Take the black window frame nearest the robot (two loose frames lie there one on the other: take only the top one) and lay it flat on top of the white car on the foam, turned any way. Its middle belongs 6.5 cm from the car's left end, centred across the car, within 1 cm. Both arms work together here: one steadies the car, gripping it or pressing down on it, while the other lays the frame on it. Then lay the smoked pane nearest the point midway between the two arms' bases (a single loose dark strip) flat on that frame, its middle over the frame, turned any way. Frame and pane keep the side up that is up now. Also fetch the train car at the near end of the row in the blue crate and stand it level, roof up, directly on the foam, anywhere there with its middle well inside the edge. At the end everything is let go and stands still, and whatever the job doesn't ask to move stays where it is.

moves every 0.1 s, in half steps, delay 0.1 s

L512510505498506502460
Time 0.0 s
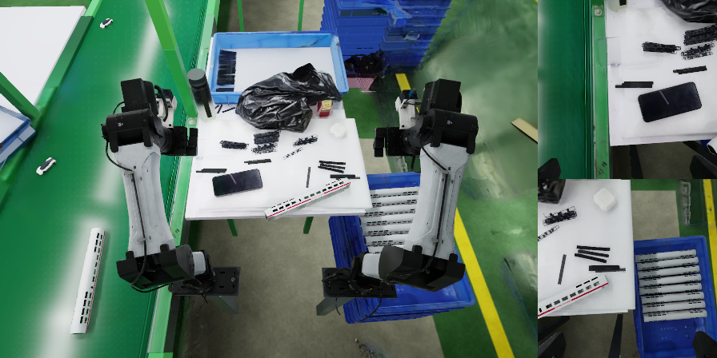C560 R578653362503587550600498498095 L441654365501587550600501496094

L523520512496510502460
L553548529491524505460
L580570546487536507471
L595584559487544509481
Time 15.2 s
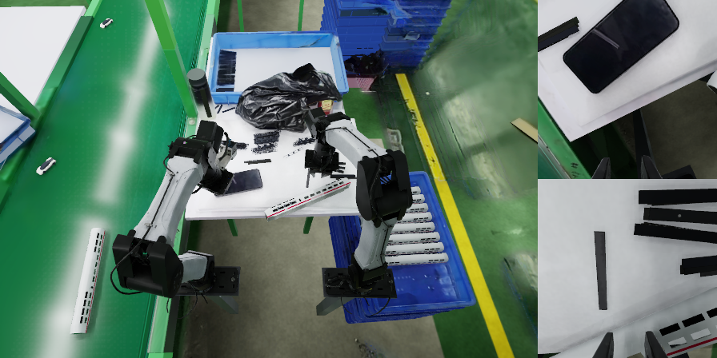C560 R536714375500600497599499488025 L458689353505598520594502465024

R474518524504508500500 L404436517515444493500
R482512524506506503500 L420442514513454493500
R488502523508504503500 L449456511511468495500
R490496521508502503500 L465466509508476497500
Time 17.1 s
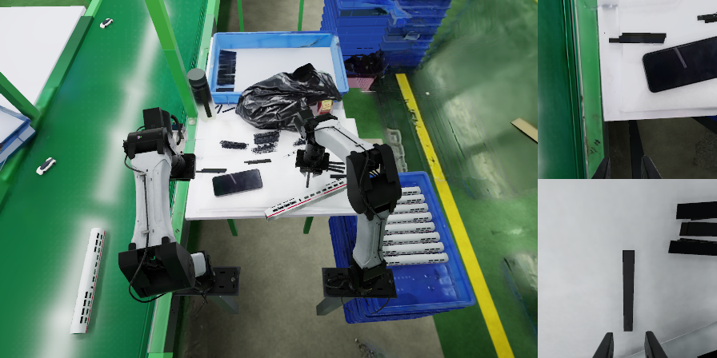C560 R533718378500600498599500484025 L441679356501596528600500498024

R505524515
R505518515
R505518513
R505518511
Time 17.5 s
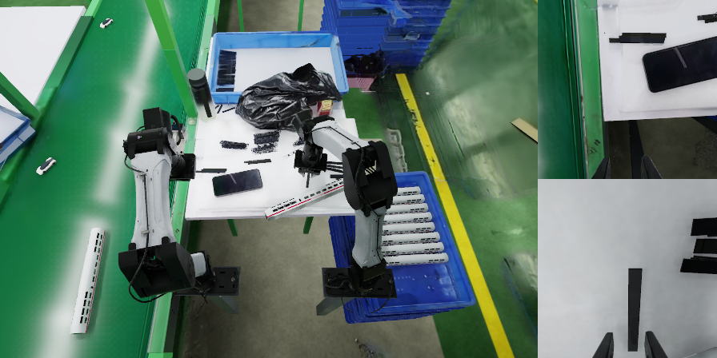C560 R532721380500600498599500485025 L441679356501596528600500498024

R507518507
R508518505
R508520503
R510518499
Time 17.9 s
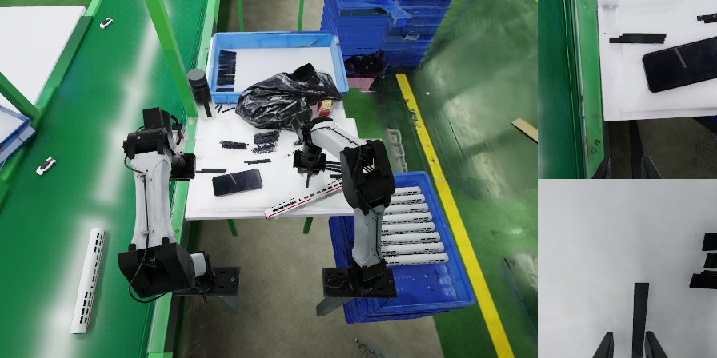C560 R531723382500600500599500485025 L441678356501596528600500498024

R511516495
R513512493
R513510491
R513510489
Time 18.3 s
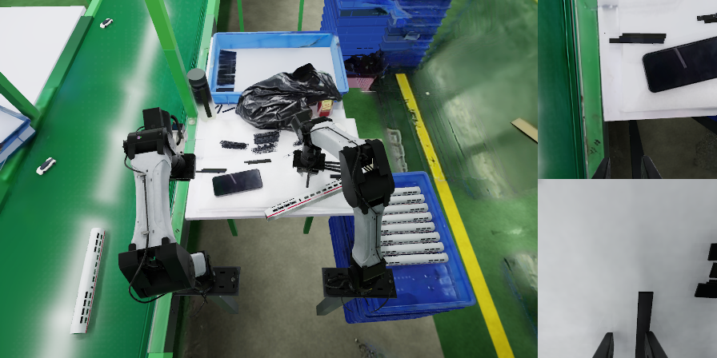C560 R531724383499600501599501485025 L441678356501596528600500498024

R513510489
R511510491
R509506493
R509506493
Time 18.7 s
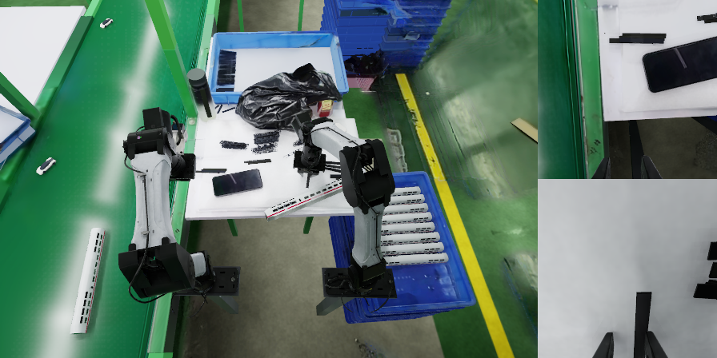C560 R532724382499600500599501485025 L441678356501596528600500498024

R511492493
R515478493498504498500
R515478493
R513480495
R510480497
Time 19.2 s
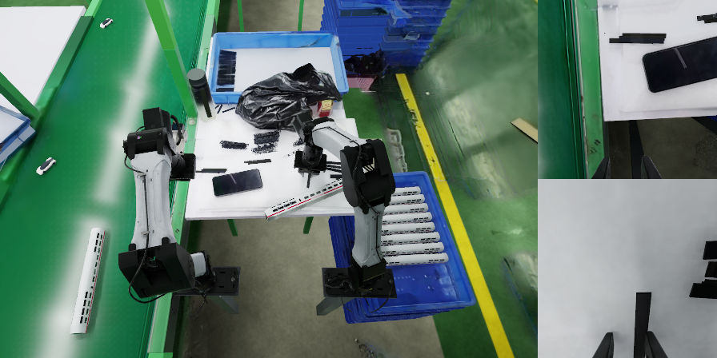C560 R533724382499600498599501484025 L441678356501596528600500498024

R504480498
R502480500
R502480500
R502480502
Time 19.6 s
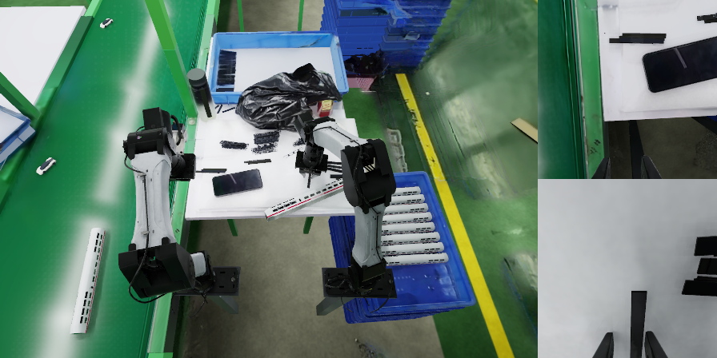C560 R533724381499600497599500484025 L441678356501596528600500498024

R500480504
R499484506
R497488506
R497494506
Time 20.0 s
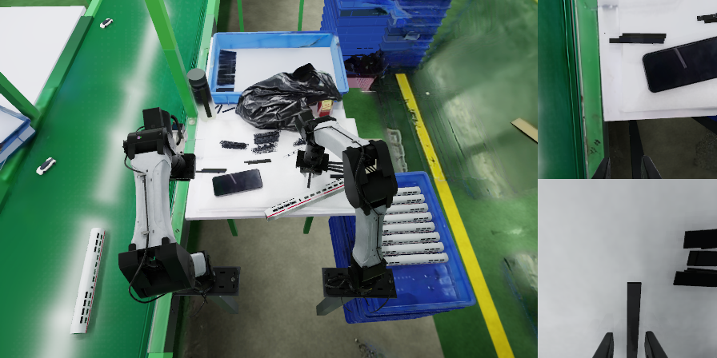C560 R534722381500600499599500484025 L441678356501596528600500498024

R497498506
R497498506
R500500504
hold
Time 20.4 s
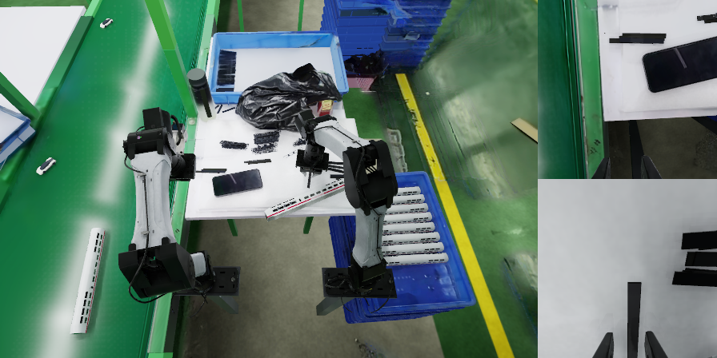C560 R534722381500600499599500483025 L441678356501596528600500498024

R502504498
R505508494
R505508494
R505514492
R505520492
R505524492
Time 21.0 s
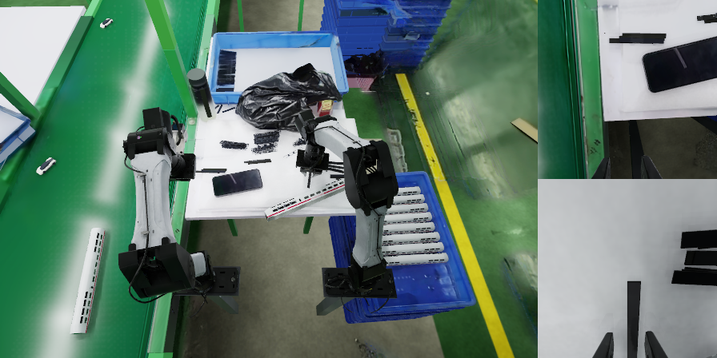C560 R534722381500600499599500483025 L441678356501596528600500498024

R505526492
R505522494
R505518494
R505516494
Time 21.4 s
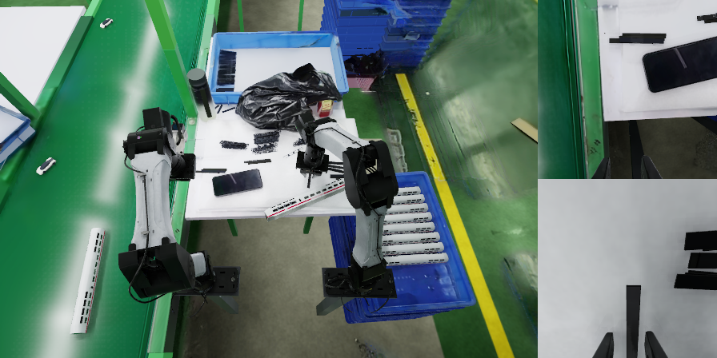C560 R534723381500600500599500483025 L441678356501596528600500498024

R505516492
R505516492
R505516492
R505512492
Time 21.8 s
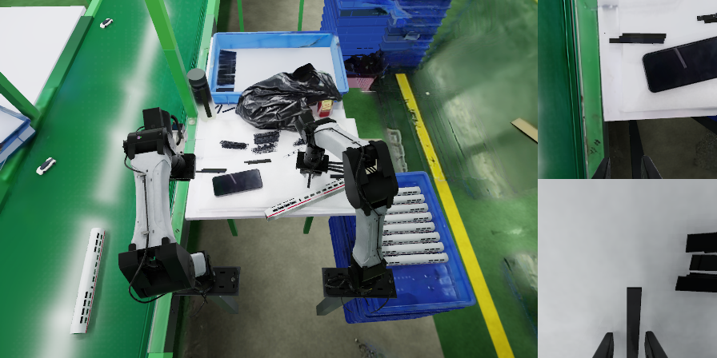C560 R534724381500600500599500483025 L441678356501596528600500498024

R502508496
R502508496
R502508496
R502506498498500500483
R502506498498500500483
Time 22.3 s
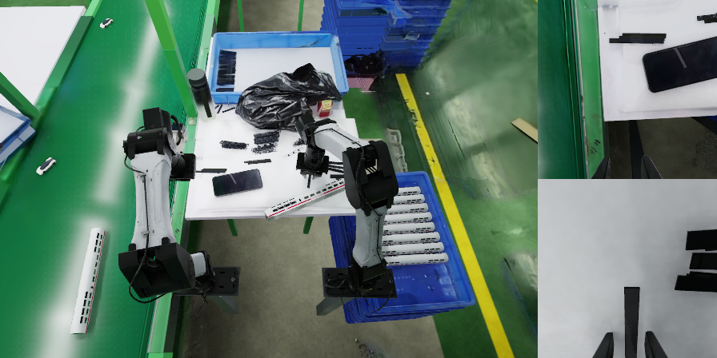C560 R534724381500600500599500483017 L441678356501596528600500498024

R500506496498498500491
R500506496
R500506496
R500506496
R500494496
R500482496
R500446496
R498410500
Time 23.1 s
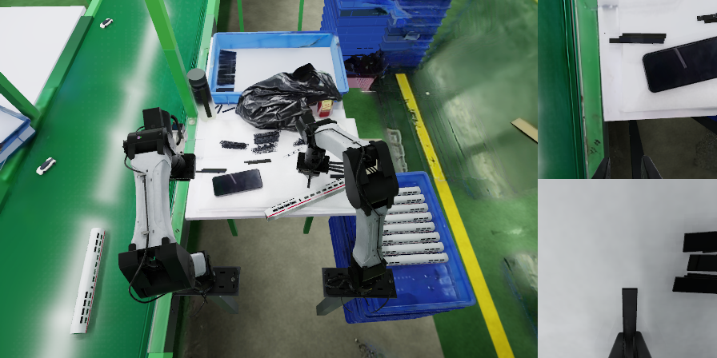C560 R534724380500600499599500483008 L441678356501596528600500498024

R489388491500510500500
R480382482502520500500
R466408455500548500500
R452436435500568500500
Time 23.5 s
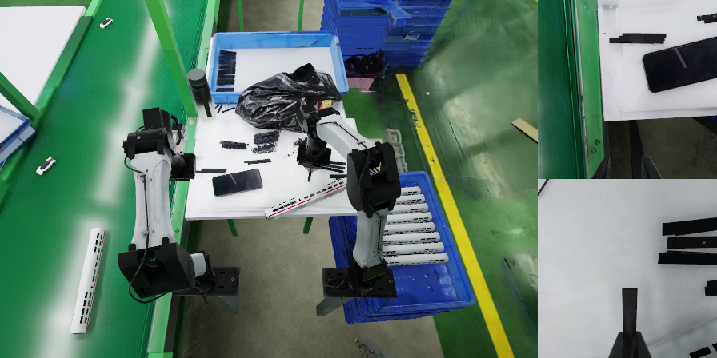C560 R533711380500600500597500475008 L441678356501596528600500498024

R439460424500584500500
R439474422498594500500
R441478426500602500500
R440478430502606500500
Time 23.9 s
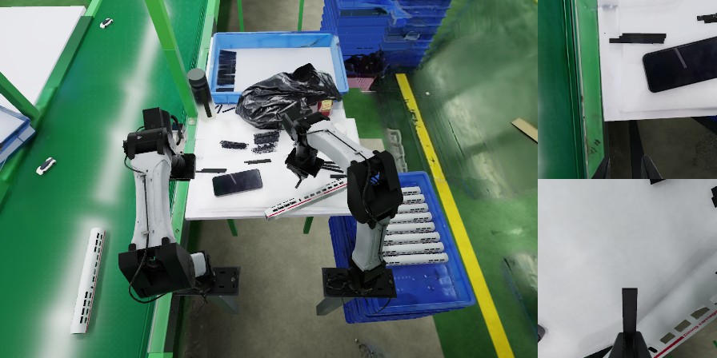C560 R524709368501600498580498440008 L441678356501596528600500498024

R442480432504598500500
R442482438506590503500
R449490447506566503500
R454494453506544503500
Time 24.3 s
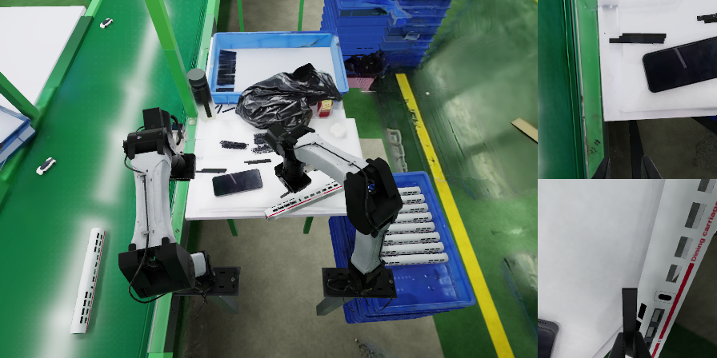C560 R515709357502600497550497414008 L441678356501596528600500498024

R463492468504526502500
R472490477506516505500
R483486490506510505500
R491484493504506504500
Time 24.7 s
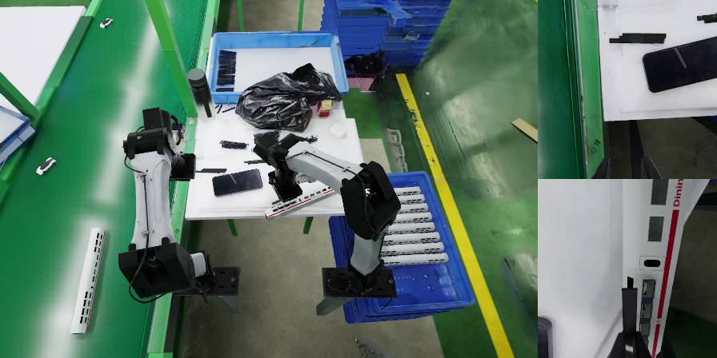C560 R511711353502600497542497409008 L441678356501596528600500498024

R492480495
R492480495
R492480495
R492480495
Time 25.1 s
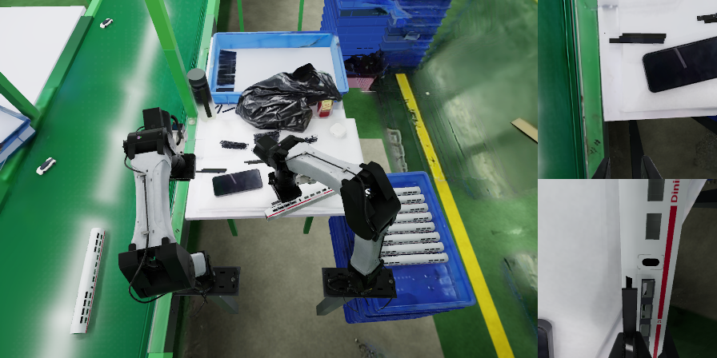C560 R511711353501600498540498408008 L441678356501596528600500498024

R492482495
R494486495
R498492498
R498494500
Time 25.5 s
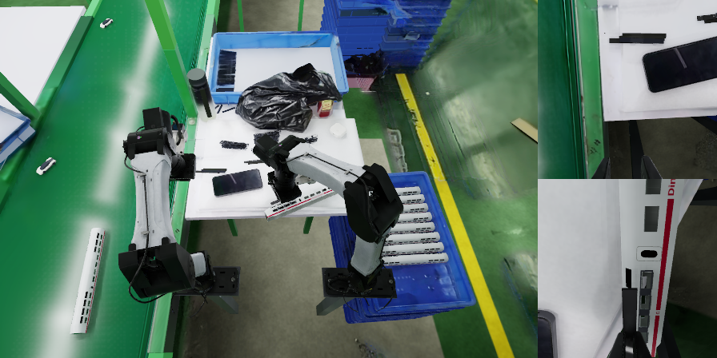C560 R510709353500600499540499408008 L441678356501596528600500498024

R498494502
R498496502
hold
hold
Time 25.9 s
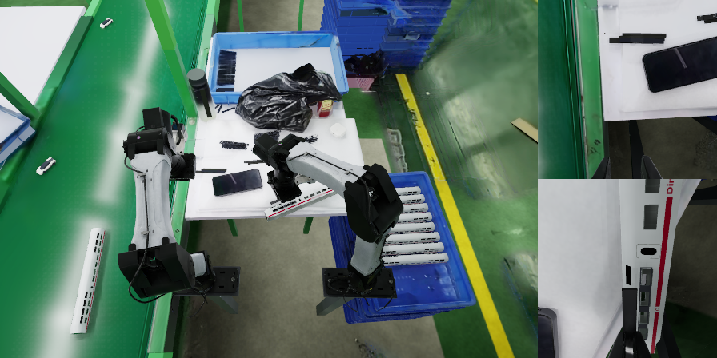C560 R510709353500600499540499408008 L441678356501596528600500498024

hold
R505510494
R507518489
R510524485
R510526485
R503522492
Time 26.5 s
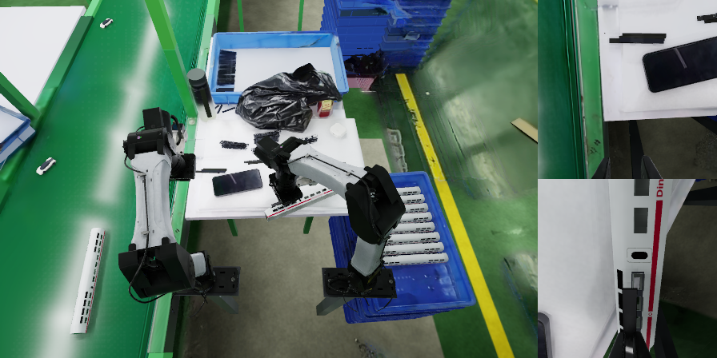C560 R512710351500600498540498409008 L441678356501596528600500498024

R500522496
R500522498
R502526496
R502524498
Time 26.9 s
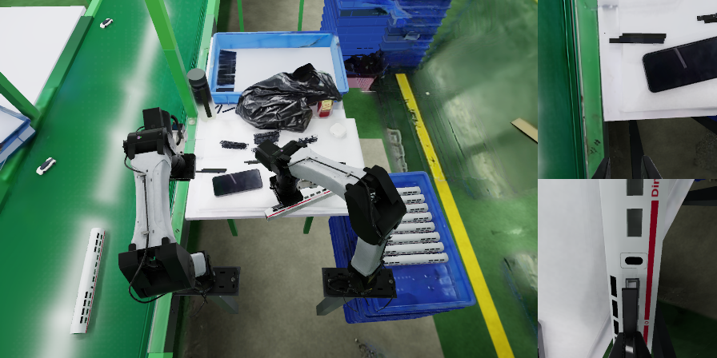C560 R512713350500600499540499409008 L441678356501596528600500498024

R500518498
R500514500
R500512498
R500512496
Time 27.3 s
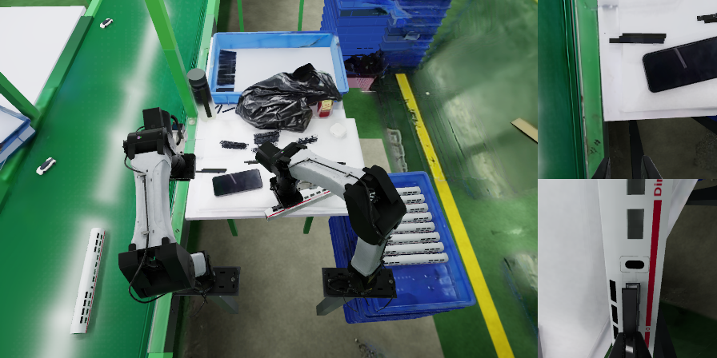C560 R512714350500600499540499408008 L441678356501596528600500498024

R502512496
R502510496
R502508498
R500504500
